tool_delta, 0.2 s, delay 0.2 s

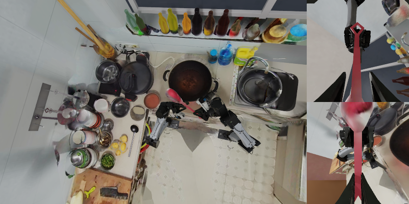R -16 1188 122, -92 40 4, 32 66 68, 13. L -74 1169 171, 93 -36 -8, 32 67 67, 53. Camera 1622, -25 95 17, 97 25 0

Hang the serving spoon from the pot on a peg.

R500500500500500500487 L500497500500500501499
